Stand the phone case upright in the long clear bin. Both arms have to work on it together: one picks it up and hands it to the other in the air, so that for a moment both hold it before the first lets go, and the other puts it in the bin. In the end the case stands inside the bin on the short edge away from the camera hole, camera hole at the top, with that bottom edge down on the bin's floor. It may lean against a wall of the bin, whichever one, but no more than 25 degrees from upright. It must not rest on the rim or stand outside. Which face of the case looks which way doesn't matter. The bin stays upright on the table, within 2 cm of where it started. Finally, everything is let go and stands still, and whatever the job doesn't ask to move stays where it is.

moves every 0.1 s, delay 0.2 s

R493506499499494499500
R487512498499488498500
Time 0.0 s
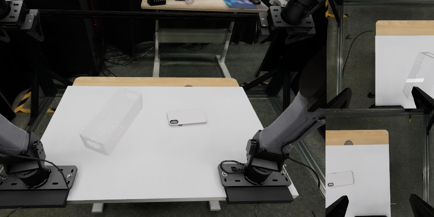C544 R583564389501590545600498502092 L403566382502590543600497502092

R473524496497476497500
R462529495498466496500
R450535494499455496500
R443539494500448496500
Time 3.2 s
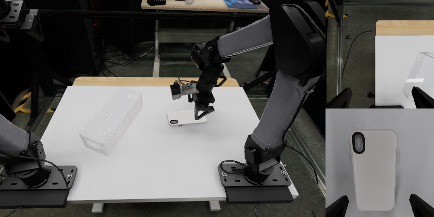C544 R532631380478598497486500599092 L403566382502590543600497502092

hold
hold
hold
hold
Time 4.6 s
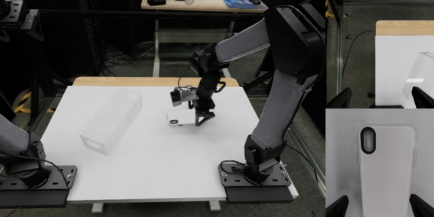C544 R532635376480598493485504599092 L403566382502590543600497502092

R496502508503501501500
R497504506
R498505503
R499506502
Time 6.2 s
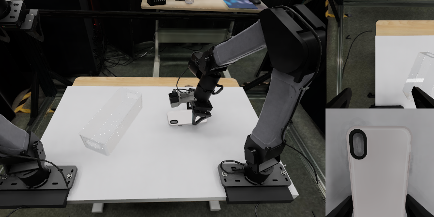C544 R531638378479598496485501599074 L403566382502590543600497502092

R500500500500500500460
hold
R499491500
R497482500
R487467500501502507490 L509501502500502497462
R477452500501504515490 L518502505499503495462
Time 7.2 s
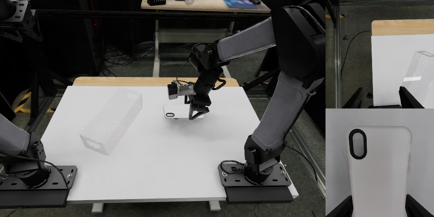C544 R523626378463593499492498600074 L411567383509591541600492496054

R423443498501510544490 L584507497488510475500
R422444499502510545490 L585506491486509474500
R425444503504510543490 L577505486485508477500
R429441507506510542490 L570503483484507479500
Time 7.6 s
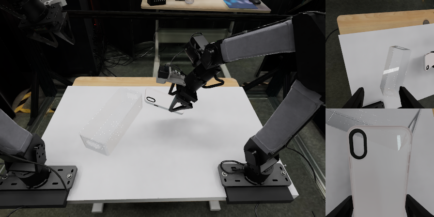C544 R503615374434575503503498600074 L436571384532590529595472484054

R440441512507509538490 L557502483485505483500
R450443512507508534490 L547502484486503486500
R462450513507506527490 L534500487489502489500
R471460511507504521490 L526499489491501491500
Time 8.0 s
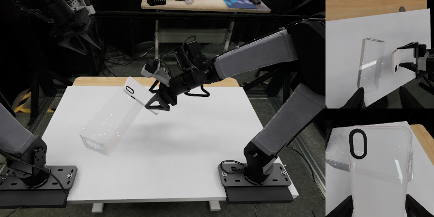C544 R487607373416553511513500599074 L454572379547587514588456481054

R480470510506503515490 L518499493493501493500
R486476509506503512490 L514500495494501494500
R491479508506502509490 L511500496496501496500
R493481507506502507490 L509500497497501496500
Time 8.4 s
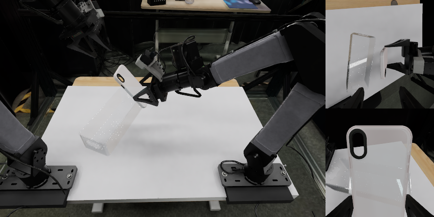C544 R481602374410541514515501599074 L459572377551585509585451483054

R494483507506502506490 L508500497497501497500
R495484507506502506490 L507500497497500497500
R495484507506502505490 L507500497497500497500
R496486506506501504490 L506500498497501497500
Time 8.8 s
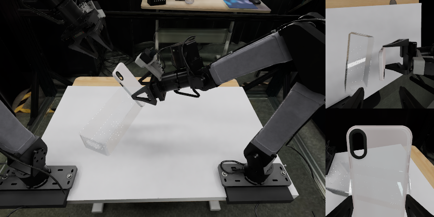C544 R480600374409539514516501599074 L460572376552585509585450483054

R497490505505501503490 L504501499
R498492504503501502490 L502501500
R498494502502500502490
R499496501
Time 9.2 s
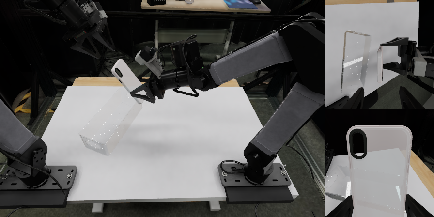C544 R479598376408535517517498598074 L461572376554584506584447484054

R499497500
hold
hold
L505508500
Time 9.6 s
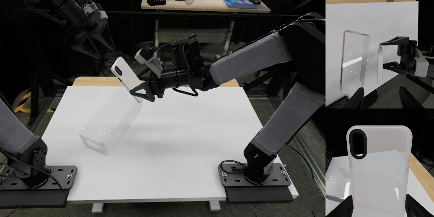C544 R479597376408535517518497598074 L462572376554584506583447484054

L511517501500500499500
L519528502
L524530505502500497500
L523522508505500496500
L519514510507499496500
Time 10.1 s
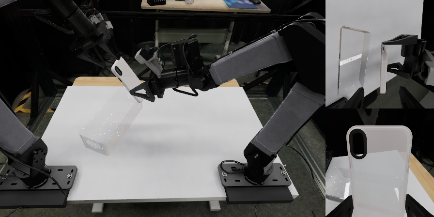C544 R479597376408535517518497598074 L466582374554584500584447485054

L512502509507498497500
L507496507506498498500
L503493505505498498489
L501494503505499499489
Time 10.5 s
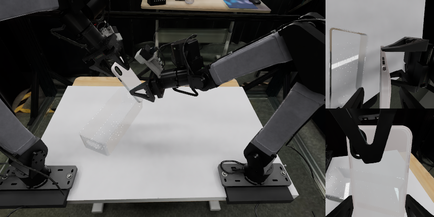C544 R479597376408535517518497598074 L471587376556583502582445485054

L500495502504499500484
L499495501504499500489
L499495500503499500481
L498496500503500500486
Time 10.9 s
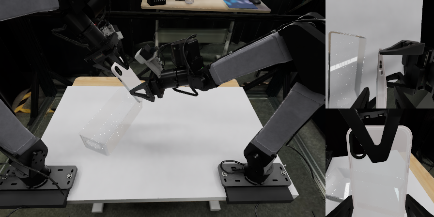C544 R479597376408534517518497598074 L471587377556583503582445484033

L498498501502500501473
L499500501501500501480
L501500500500500500491
L500501501500500500492
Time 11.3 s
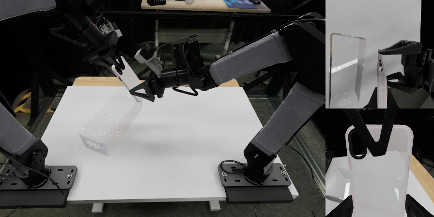C544 R479597376408534517517498599074 L471586377556583506582445483008

L500501502500500500492
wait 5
R501500501501501499519
R501500501501501499519
R501500501500501499517
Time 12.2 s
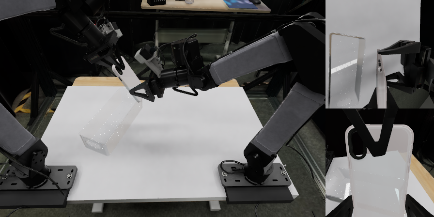C544 R479597376408534517517498599074 L471585376556582506582445483008

R501501500
R507499500
R514497499
R527492501500502499500 L495501498500502504492
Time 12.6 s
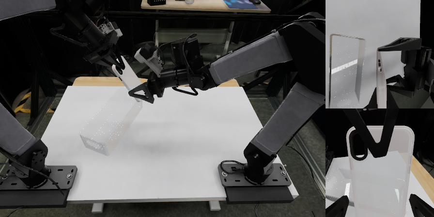C544 R479597376408535517517498599091 L471585377556582506582445482008

R538489501500504499500 L489501496500504507492
R545493506497506497500 L477500492502508514492
R544500507494507494500 L467498488503512520492
R536508509491507493500 L459509485504515525492
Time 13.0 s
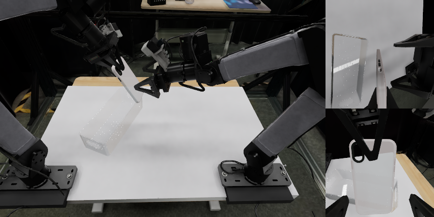C544 R487589379408532523523495597091 L469586377552585505584449481008

R528510509491507493500 L454523483504516529492
R518506507493505495500 L461536485502513524492
R513501506496503497500 L468544486500510518492
R509499505498502498500 L477539490500507510492
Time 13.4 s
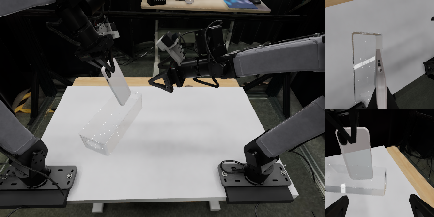C544 R496591383413540529531500595091 L460591376533594505590470468008

R508499504 L485529497503505504492
R506499502 L491517503506503501492
R505499501 L493511504506502499492
R504499501 L495506504505502499492
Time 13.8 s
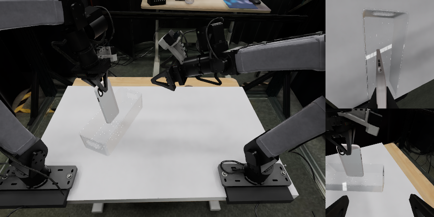C544 R498591384414542529533501594091 L454605372524597499591477466008

R504498501 L495503502504502499492
R503497501 L495499501504502500492
R501497500 L495497499503502500492
R500498499 L495496498
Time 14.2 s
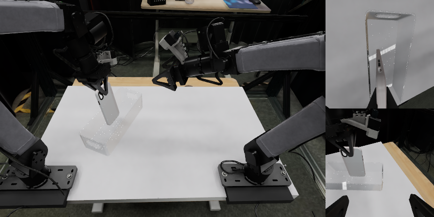C544 R499591384415542530534501594091 L454608373525597501591477464008

R499499498 L495496497
L494496496
L494496496
L495496497
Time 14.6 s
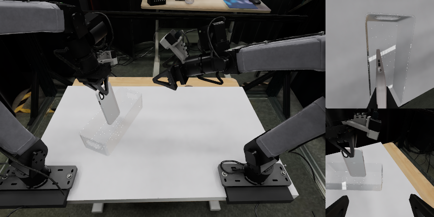C544 R499590384414542530533501594091 L454608374525597502590477464008

L496497497
L498500497
L498501497
L499501497
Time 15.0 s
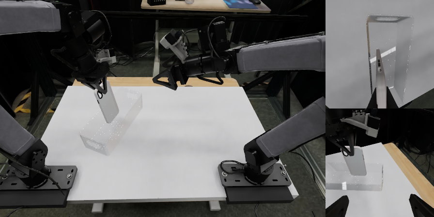C544 R499590384414542530533501594091 L453607374526597504590478462008

L499501497
L499500498
hold
hold
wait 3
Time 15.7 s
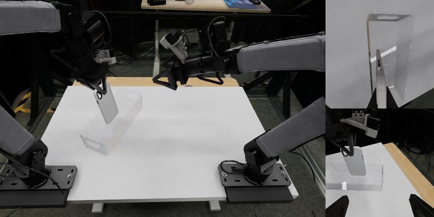C544 R499590384414542530533501594091 L453607373525597503590478462008

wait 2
L498500502
L496501504500499499492
L495504504
L497507503500500498492
L500510501
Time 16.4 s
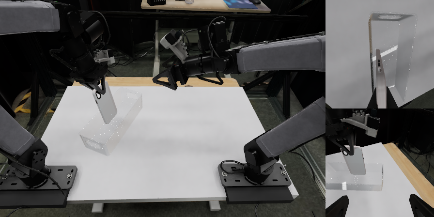C544 R499590384414542530533501594091 L451607374525597504591478464008

L503510502
L504508504501502497492
L505507506502501497492
L505506507502501497492
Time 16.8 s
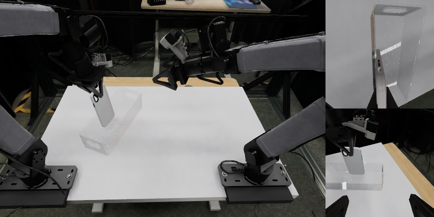C544 R499590384414542530533501594091 L450610372524597501591478464008

L506506507502501498492
L506506507502501498492
L506506507502501498492
L506506507502501498492
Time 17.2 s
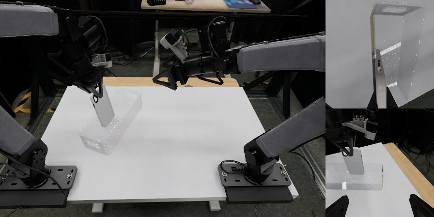C544 R499590384414542530533501594091 L450610372525597501591477464008

L506506507502501498492
L505506507
L505506507
L505505507
L505505507
L505505507
L505505507
L505505507
L503504504501500499514
L500502500500500500505
L500501500500500500510
hold
L500499500500500500515
L499499500500500500512
